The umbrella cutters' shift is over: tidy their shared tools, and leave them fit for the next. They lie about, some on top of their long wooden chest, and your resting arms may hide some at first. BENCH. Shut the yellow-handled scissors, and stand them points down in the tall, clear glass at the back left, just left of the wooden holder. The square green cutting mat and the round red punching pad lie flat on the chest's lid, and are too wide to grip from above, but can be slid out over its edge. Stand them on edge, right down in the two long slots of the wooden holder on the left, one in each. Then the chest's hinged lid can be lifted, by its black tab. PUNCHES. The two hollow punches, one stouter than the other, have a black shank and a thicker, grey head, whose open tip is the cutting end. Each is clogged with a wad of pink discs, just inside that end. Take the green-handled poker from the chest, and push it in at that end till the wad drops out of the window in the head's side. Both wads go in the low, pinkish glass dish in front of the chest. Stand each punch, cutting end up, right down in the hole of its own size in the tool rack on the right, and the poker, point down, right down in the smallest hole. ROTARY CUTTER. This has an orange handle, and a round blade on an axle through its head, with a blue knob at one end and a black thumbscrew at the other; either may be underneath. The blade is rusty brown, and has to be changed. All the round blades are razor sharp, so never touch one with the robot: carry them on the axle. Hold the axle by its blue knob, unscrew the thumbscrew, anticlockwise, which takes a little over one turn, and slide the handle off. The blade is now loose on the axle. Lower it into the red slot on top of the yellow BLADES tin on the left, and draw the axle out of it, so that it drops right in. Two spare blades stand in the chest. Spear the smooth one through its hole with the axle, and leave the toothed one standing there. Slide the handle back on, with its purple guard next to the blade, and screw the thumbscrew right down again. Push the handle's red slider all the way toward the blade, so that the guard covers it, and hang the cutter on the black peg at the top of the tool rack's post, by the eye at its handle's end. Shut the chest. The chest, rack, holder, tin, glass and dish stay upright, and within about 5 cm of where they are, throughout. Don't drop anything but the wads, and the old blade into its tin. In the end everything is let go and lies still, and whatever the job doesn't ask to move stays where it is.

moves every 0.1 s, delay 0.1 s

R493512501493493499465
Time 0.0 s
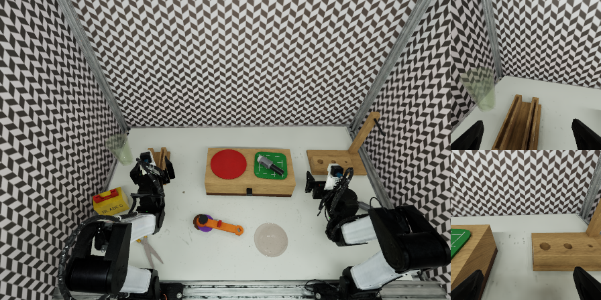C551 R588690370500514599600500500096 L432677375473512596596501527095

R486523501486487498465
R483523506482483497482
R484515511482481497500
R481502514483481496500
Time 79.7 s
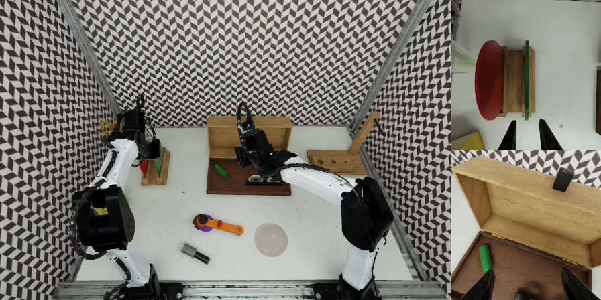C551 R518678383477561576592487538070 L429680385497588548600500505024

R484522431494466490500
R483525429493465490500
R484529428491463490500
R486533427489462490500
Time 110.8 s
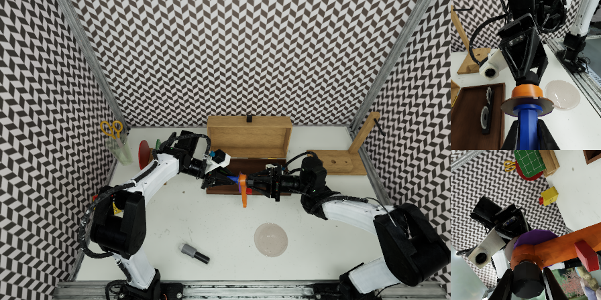C551 R518667347402509516502593464032 L506669348593533485484501401021

R501500500579493487490
R501500500582493487490
R501500499583493486490
R501500499583493486490
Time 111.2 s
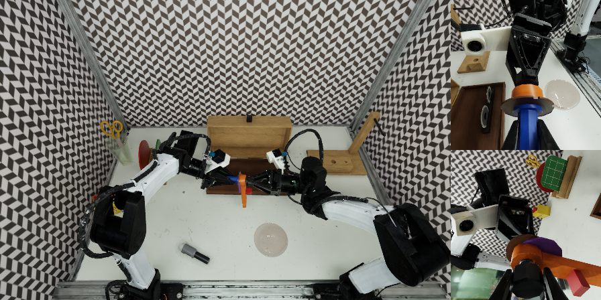C551 R518667347402509517516588546032 L506670348593533485484501401021

R502500499583493486490
R502500499582493486490
R502500499582493486490
R502500499582493486490
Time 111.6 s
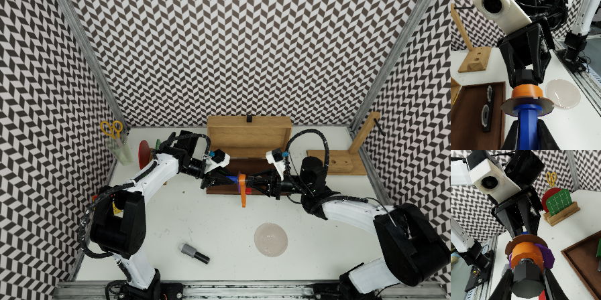C551 R518667347402509517518525595032 L506670349593534486484501401021

R503501499582493486490
R503501499581493486490
R503501499581493486490 L502500499
R503501499581493486490 L502500498
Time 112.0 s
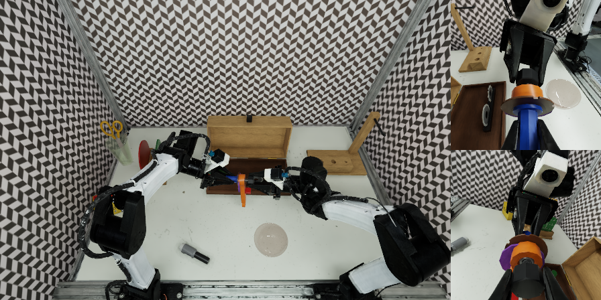C551 R518667347402509517511456589032 L506670349593534486485501401021

R503501499581493486490 L502500498
R503501499581493486490 L501500498
R503501498581493486490 L501500497
R503501498580493486490 L501500497
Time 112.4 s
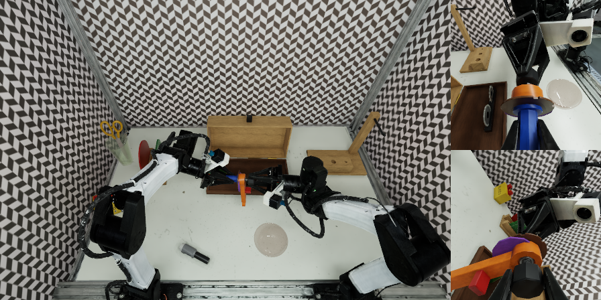C551 R518667347402509516497405530032 L506670349593533486485502401021

R505501498558495490490 L501500497
R506501498535497494490 L501500497
R508500498516498497490 L501500498
R510500497507499499490 L501500498
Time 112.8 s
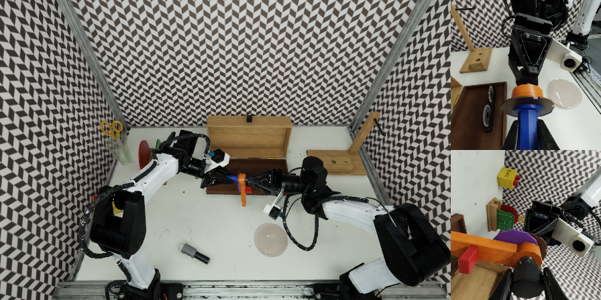C551 R518667347402509516487405473032 L506670349593533486484502401021

R512499497
R513500497
R514500498 L497501501
R515500499 L497502502
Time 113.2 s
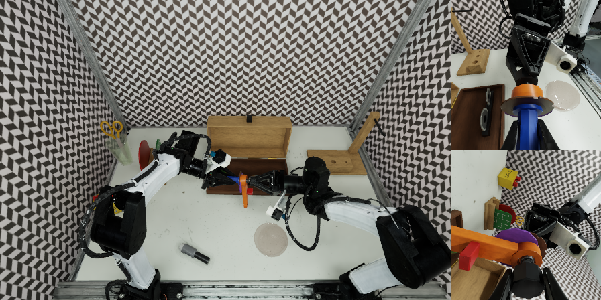C551 R520667345401508514488406468032 L507669348593532484483502401021

R514500500497501499490 L497502502
R512501498496500499490 L497502502
R509503498496500499490 L497502502
R507504497495500499490 L498502501
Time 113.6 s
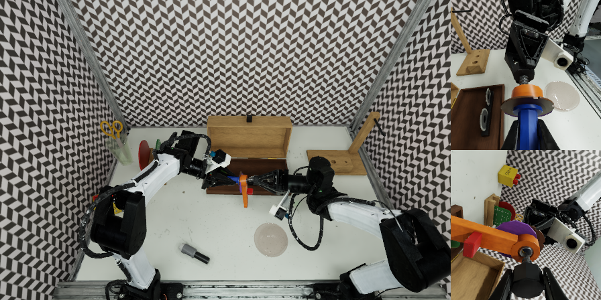C551 R523666346402508516487407467032 L507669348593532484483501402021

R506504497495500499490 L499502501
R506504497495500499490 L499502501
R506505498495500499490 L499502501
R506505498495500499490 L499502501
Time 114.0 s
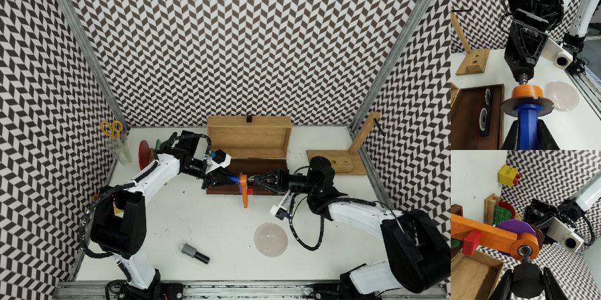C551 R523666346402508516487407467032 L507669348593532484483501401021

R505504498495500500490 L499502501
R503503498496499500490 L499502501
R501501498 L499501502
L499501502
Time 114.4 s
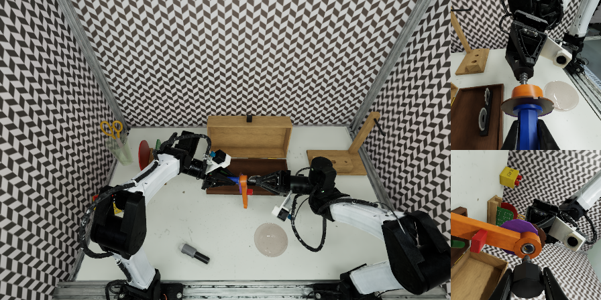C551 R524667345402509515487406470032 L507670347593532484483500401021

L499500502
hold
hold
hold
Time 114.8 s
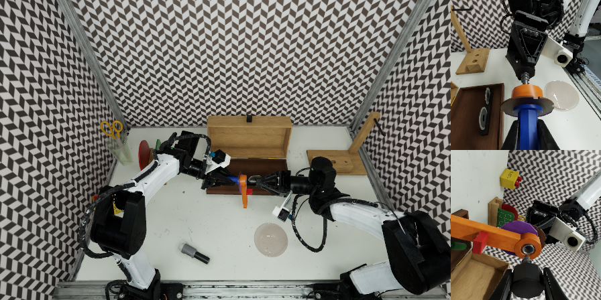C551 R524667345402509515487405471032 L507670348593532484483500401021

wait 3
R503499500
R506499499
R513504505497504500490
R518510511493507499490
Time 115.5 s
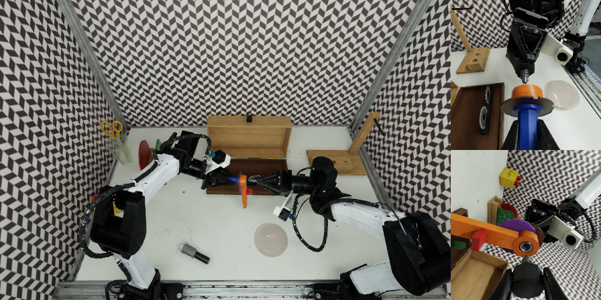C551 R525666345402508516487405471032 L507670348593533484483500401021

R525518525485514496490
R529522535479520493490
R533521547475525491490
R535517555473529489490
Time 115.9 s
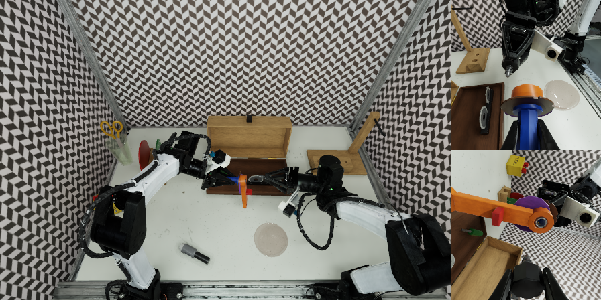C551 R533670352405515528481403485032 L507670348593533484483500401021

R539517555472531487490
R543525550468532486490
R550533540465532484490
R555536532464532483490
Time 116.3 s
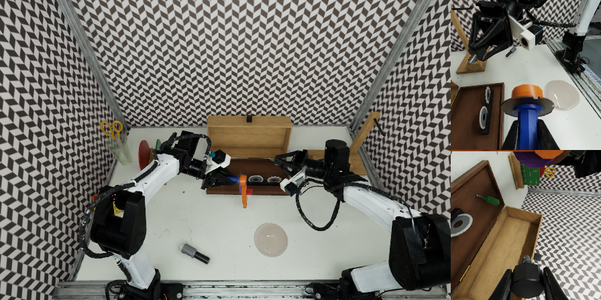C551 R547669371421535551470406518032 L507670348593533484483501401021

R559534521464531483490
R561533512464531483490
R561531505463530483490
R561530501463530484490
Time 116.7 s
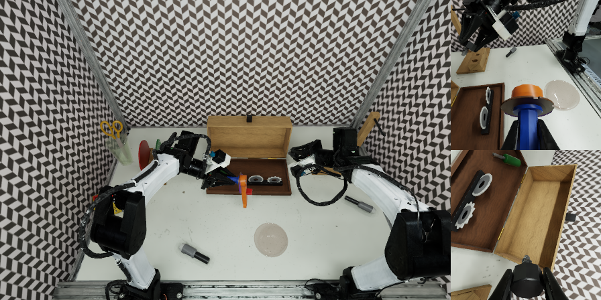C551 R564673379445560558469421553032 L507670348593533485483501401021

R557531501461529485490
R554532501460528486490
R548536504459527486490
R545538504459526486490
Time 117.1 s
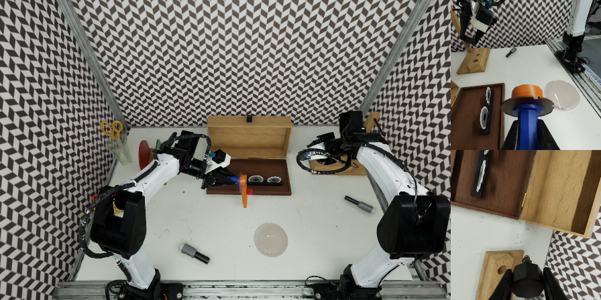C551 R578675384466580550477442578032 L507670348593533485483501401021

R543540502460525486490
R542540499462524486490
R538539496467521487490
R534537496471517488490
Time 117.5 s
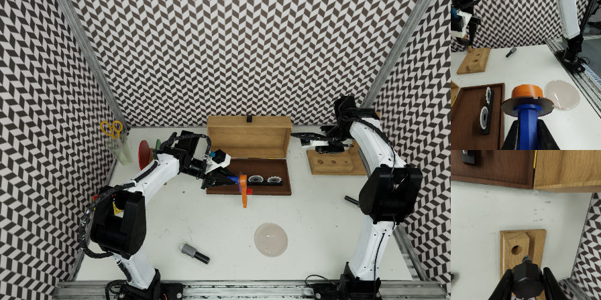C551 R592684394488596527496473596032 L507670348593533485483501401021

R525533495477513490490
R520531496482509492490
R513529492486506494490
R509527494489503496490
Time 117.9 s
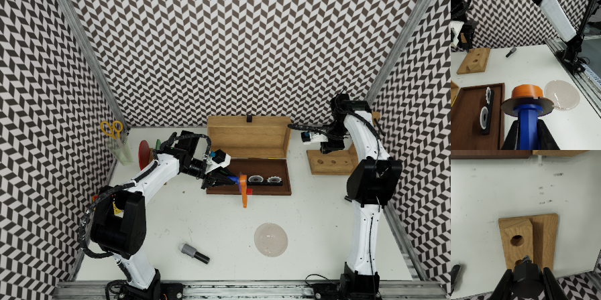C551 R597690397497599516505484599032 L507670348593533485483501401021

R506525495491501497490
R505524497492500498490
R504522496493500498490
R503520496493500498490
